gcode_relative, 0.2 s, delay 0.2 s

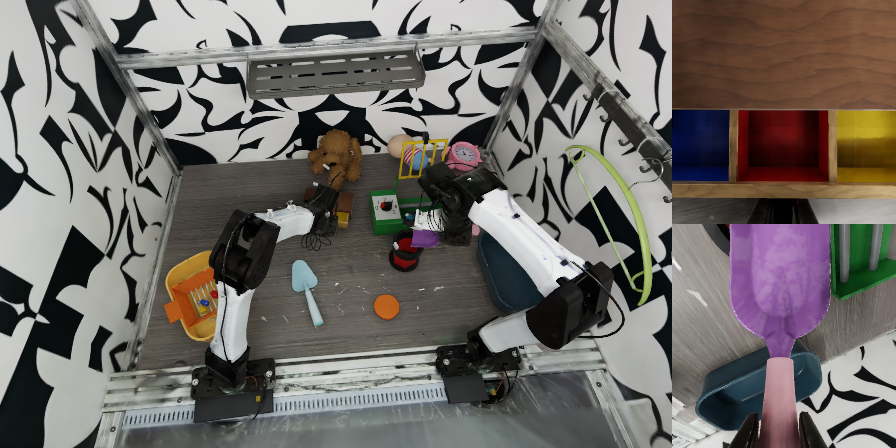R 252 -261 219, 25 -30 -92, 91 -25 33, 23. L 424 60 23, 46 -11 -88, -23 -97 1, 10. Camera -181 50 940, 56 -3 -83, -8 -100 -2

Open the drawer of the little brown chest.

T1 G91 G1 X0.0 Y0.0 Z0.0 A0.0 B0.0 C0.0 S0.0
T2 G91 G1 X-4.8 Y0.6 Z-0.1 A0.0 B0.0 C0.0 S5.7
